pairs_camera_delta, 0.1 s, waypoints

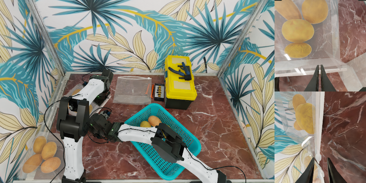R -270 192 896, -72 2 69, 50 70 50, 29. L -231 55 965, -35 38 86, 52 -68 52, 3. Camera 875, 3 -63 -78

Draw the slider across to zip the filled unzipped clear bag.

R: position x=-1 y=-7 z=-1 rotation rx=+0.4 ry=+0.0 rz=+0.3 grip=-24 | L: position x=+3 y=+23 z=+7 rotation rx=-4.9 ry=+0.7 rz=-1.9 grip=-3
